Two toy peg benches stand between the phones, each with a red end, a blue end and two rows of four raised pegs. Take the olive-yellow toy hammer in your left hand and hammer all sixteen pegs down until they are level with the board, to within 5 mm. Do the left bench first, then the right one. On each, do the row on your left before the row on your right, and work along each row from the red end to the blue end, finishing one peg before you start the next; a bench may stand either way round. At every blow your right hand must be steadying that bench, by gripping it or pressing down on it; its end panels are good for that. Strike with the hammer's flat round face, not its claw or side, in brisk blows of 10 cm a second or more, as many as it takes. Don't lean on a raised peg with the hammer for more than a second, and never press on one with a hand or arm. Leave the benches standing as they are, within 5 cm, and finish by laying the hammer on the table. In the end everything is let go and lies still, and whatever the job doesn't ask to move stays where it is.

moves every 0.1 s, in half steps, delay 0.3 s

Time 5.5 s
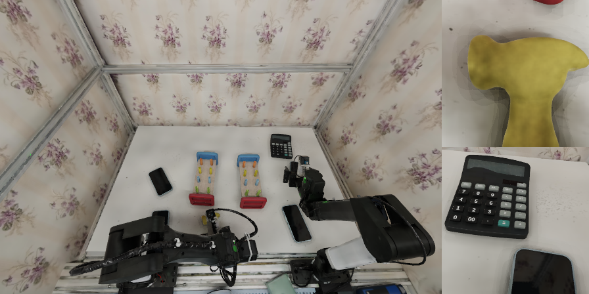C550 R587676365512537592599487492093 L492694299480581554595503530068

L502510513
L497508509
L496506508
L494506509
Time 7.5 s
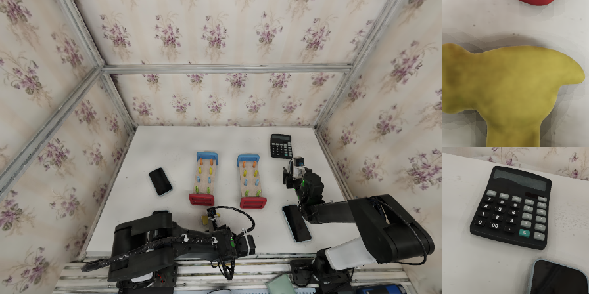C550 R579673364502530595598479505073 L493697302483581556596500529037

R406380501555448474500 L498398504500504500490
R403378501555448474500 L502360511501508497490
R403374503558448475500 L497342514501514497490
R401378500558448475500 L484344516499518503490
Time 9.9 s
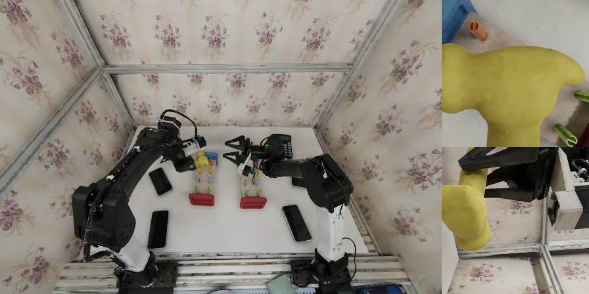C550 R500645365400493497507400502073 L470656355542589519542499409037

R493522500494494492500 L524466493502536482490
R494514502494496495500 L525466490502522482490
R494508502495498496500 L525468490504512481490
R494508502493498497500 L524470496504508481490
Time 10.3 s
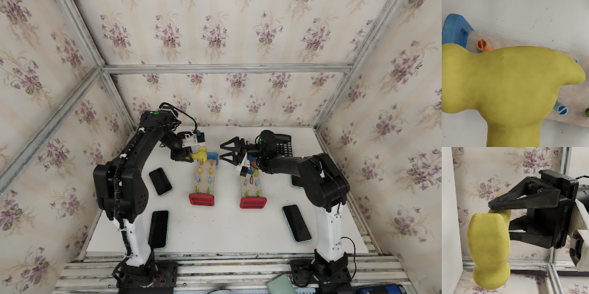C550 R497648364401499490502400497073 L469656362546588506513500401037

R494508502494498499500 L524468500505506482490
R496504501 L526470502505504482490
R497502499 L524472503505502482490
L519480504503502486490
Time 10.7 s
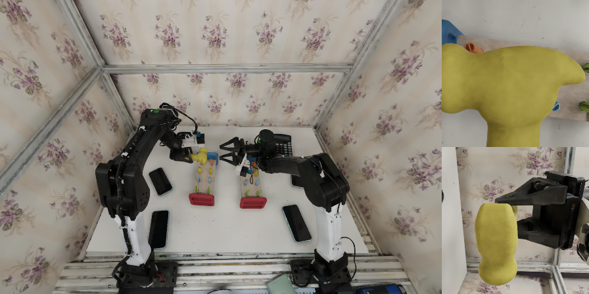C550 R496649364401500489500400498073 L469655361547588502507499400037

L514484503503502491490
L508488502503500493490
L504496499
hold
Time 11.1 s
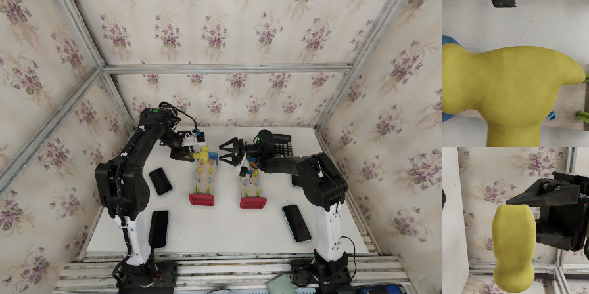C550 R496650364401500488500400500073 L471652361553585503506500400037

hold
hold
hold
R478496496502500499494
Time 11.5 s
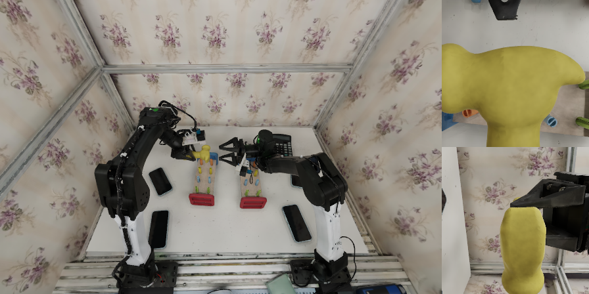C550 R496650364401500488500400501073 L472652361554584503505500400037

R456494492502500499494
R433494487502502496500
R426502490499504496500
R437510500497508492500
R451516509495510493500
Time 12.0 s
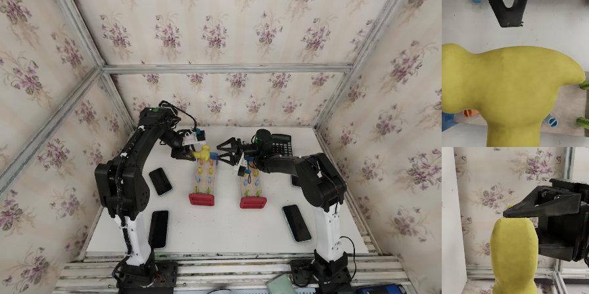C550 R492648362401500486501400499067 L472652361554584503505500400037

R470518513495510493500
R481516515498510494500
R490516514499508496460
R496512512501508497460
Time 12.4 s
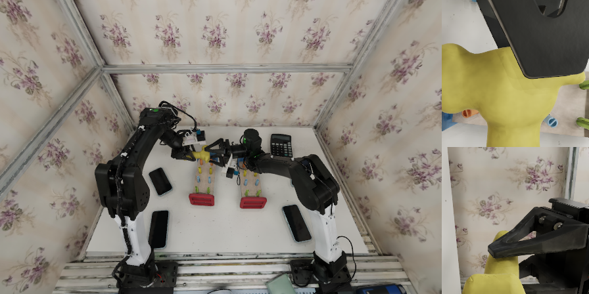C550 R481646359401501484499400499067 L472652361554584503506499400037

R498508511502506499460
R498500508504506499464
R498500508504506499464
R500500510504506499464
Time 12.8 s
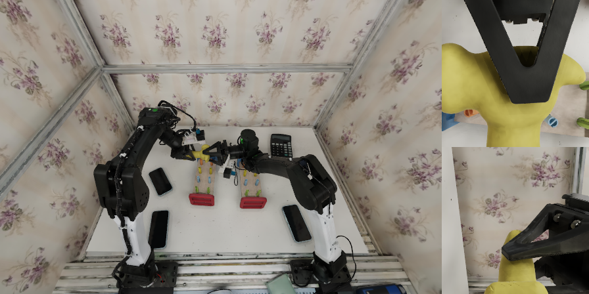C550 R480648360401502485497400501037 L472651361555584503506500400037

R500500510503506501490 L499502498499500503526
R498500508 L499502498499500503526
R500500507 L499502498498500501523
hold
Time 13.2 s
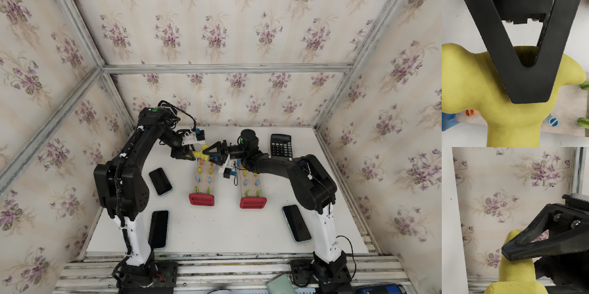C550 R480648360401503486497400500037 L472651362555584504506501400038

hold
R501500494
R501500494
R501500494455498494490
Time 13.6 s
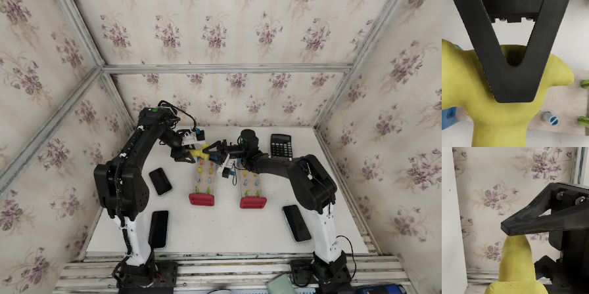C550 R479649362401503489497400499037 L472652361554584503506500400061

R501500497410500489490
R501500497372500486490
R501498497352500482490
R501498497342500482490 L510502500501496484500
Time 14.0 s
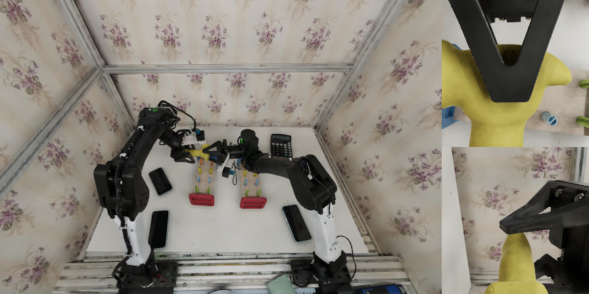C550 R479649362401503489496401513037 L472652361554584503506500400061

R501498497337502481490 L519504499503492469500
R501498497334502480490 L526504499505492461491
R501498497334502480490 L528490510508490456491
R501496497379500486490 L524476517512492465494
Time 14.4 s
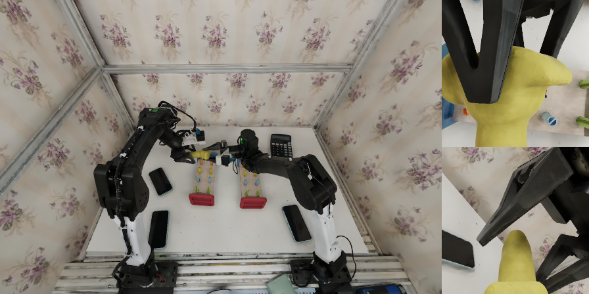C550 R479649362401503489490433574037 L472654360556583502507498400061

R502494499422500493490 L520474515512496475500
R502494499459500497490 L515474514512498482500
R502494499479500497490 L511478509508500487500
R502494499490498500490 L508482504507500488500
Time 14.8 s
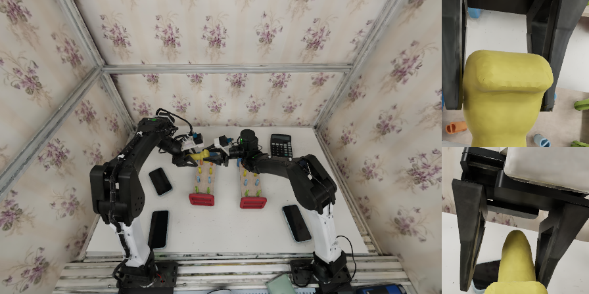C550 R479649362401503489489487598037 L474656359566575505511497401053

R502494499 L507484503505500489500
R502494499 L505486504504500492500
R502494499 L502490503
R502494499 L501496502
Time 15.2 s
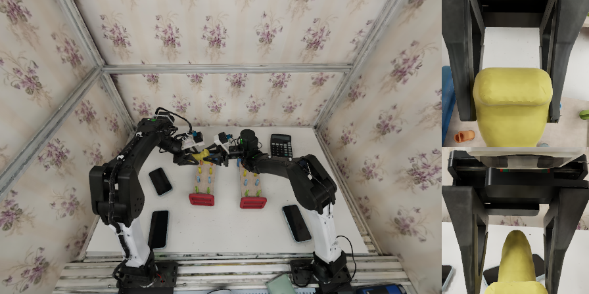C550 R479650362401503489489500599037 L475654361569572507511499401053

R500494500
R500494500
hold
hold
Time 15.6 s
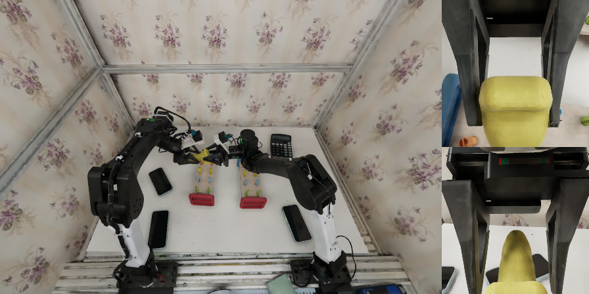C550 R479649362401503488489501599037 L476653361571570508511500401053

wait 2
L498504497499496498500
L498510494499494496500
L498508494499496496500
hold
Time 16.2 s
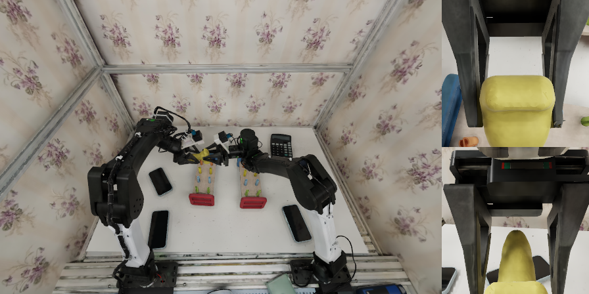C550 R479649362401503488488501599037 L476653361571570508511500401053

L502500506502498499460
L502500503500500500460
L503502501499500498465
L503502501499500498472
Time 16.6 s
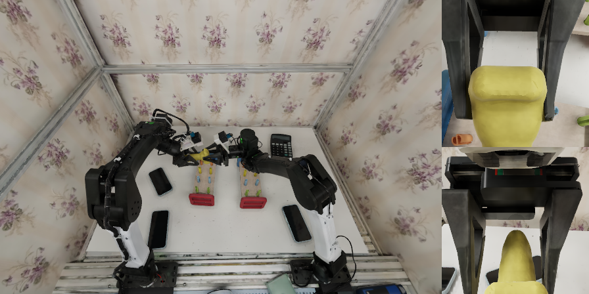C550 R479649362401503488488501599037 L475654360572569509513499401044

L503502501499500498472
L503502501499500498472
R498500501500502500519
R500500500500502500519
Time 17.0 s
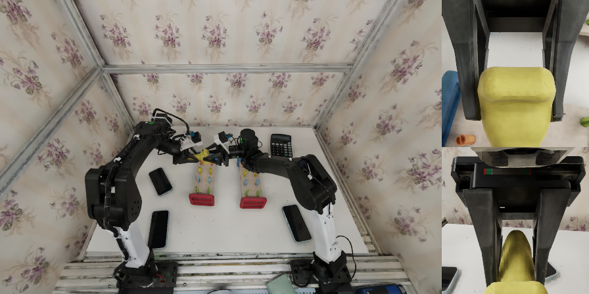C550 R479649361401503487487501599037 L475654360572569510513500401029

R501500502500502500517
hold
hold
hold
R524502503 L484502484498504504490
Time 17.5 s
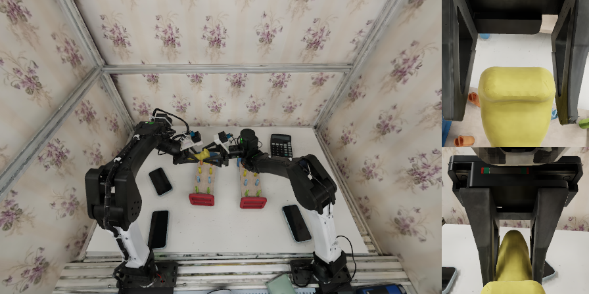C550 R479649361401503488488500599055 L476653360572568509514499401028

R547504509501502497500 L468500471497508507490
R571520526500506486500 L442496447495514511490
R593530543500510476500 L423492429493518515490
R586542565501516463500 L420488419492520517490
R567556570502518453500 L426484420495522518490
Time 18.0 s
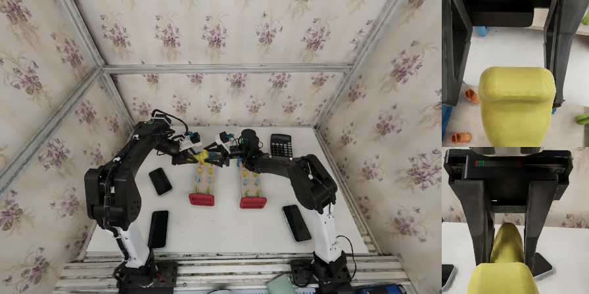C550 R482651363401504489489501599055 L474654359572569508512499401028

R538564563501516448500 L444484432497520517490
R526582552495516447500 L456486443499518516490
R519600535487512453500 L472490459499514513490
R521610524482512459500 L480492470500510510490
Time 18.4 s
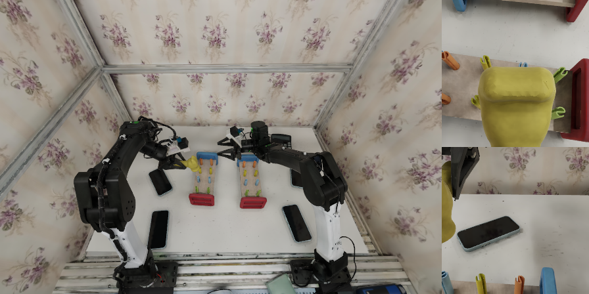C550 R495653376402519501500497600055 L462653350570571501507495400028

R516590506482506471500 L485492479500506510490
R511558498488502482500 L486494483497504509490
R505532497492500491500 L486494483497504509490
R502520496492498496500 L487494485498504508490
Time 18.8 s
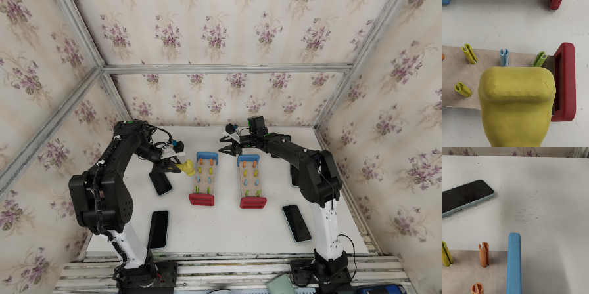C550 R496661383408538508507495600055 L460652346568573498502496400028

R501518497493498497500 L489494488500502507490
R499518496493498497500 L493494493
R499518496494498499500 L496494498
R499516496494498499500
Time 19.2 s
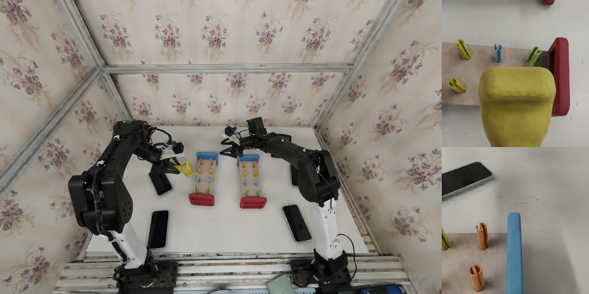C550 R497664383410543508508497600055 L459652345567574497501495400028

R501508497
L501504502
R499494498 L501504502
R497492499 L501504502
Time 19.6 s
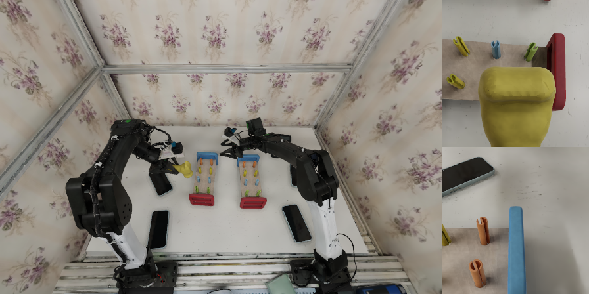C550 R498667383411544507507499600055 L458651344565576497500496400028

R499494498 L501504502
R499494498 L501504502
R499496498
R499496498
R499496498
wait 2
R482522502501500502489 L512514497503500501490
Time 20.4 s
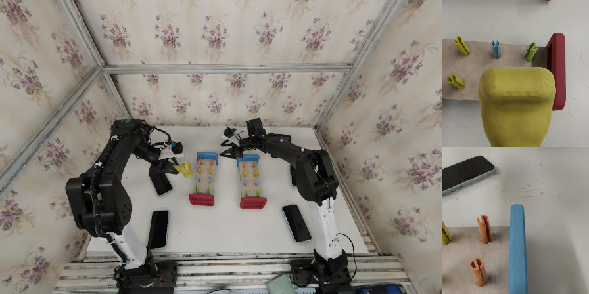C550 R497667382411544506507500600055 L458651344565576497500496400028

R463546506501500502489 L524524493509498503490
R458562509500500500494 L538530488517498503490
R454568507 L549524493526498506490
R466548507 L536516502522498507490
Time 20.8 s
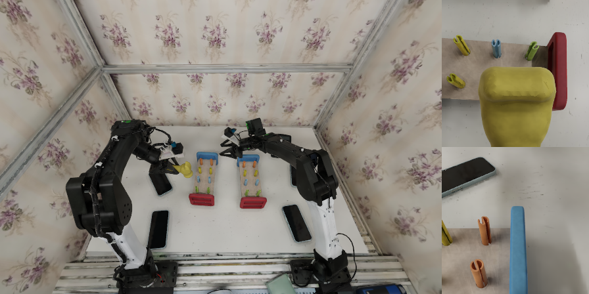C550 R497668383410543507507498600045 L458654343565576497501495400028

R476522511 L515516511515496507490
R489502515503504501500 L500518514506496505490
R494500516504506499500 L497520507500498507490
R496506512 L497518502499500506490
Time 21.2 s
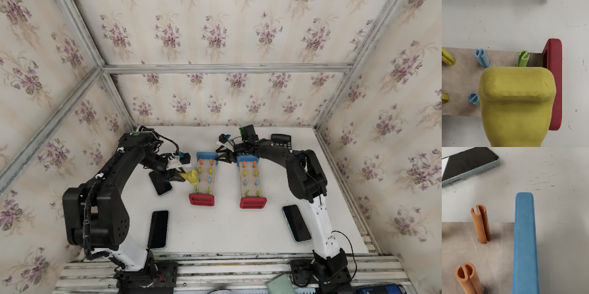C550 R491677382410543503504501600045 L464658340564577502501502400028

R498512508 L496518501496500505490
R499512506498506497500 L497516499
R499514506498506497500 L500514500
R499514506 L500514500
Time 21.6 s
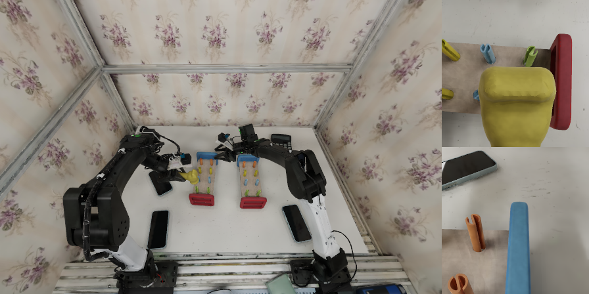C550 R490676383409542504504499600045 L463660341562578503502502400028

R501514504 L500514500
R500512500 L500514500
R499506498 L500512500
L500512500
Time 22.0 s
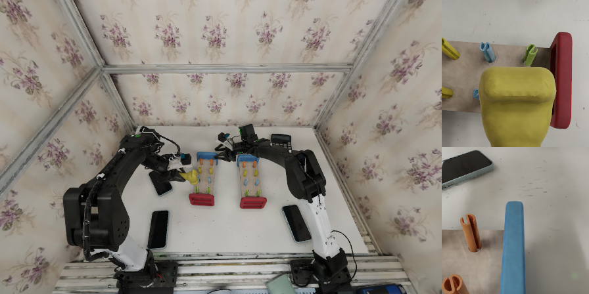C550 R490676384410543505506499600045 L463660341562578503502502400028

L500508500
hold
hold
hold
